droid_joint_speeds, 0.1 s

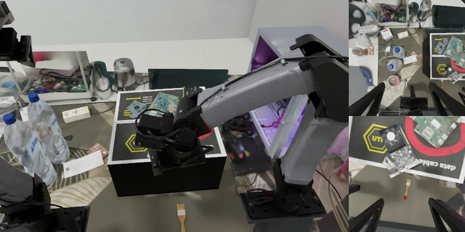R joints 77 91 57 -46 22 64, 122 -31 281, 39 6 -92, 19 -98 2, 91. L joints 14 76 98 -83 6 12, 273 360 526, 47 2 -88, 1 -100 -2, 92. Camera -266 8 820, 73 -7 -68, -9 -100 0

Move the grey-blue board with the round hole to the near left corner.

[-0.40, 0.22, 0.19, 0.23, -0.08, -0.65, 0.00, 0.00, 0.00, 0.00, 0.00, 0.00, 0.00, 0.00]
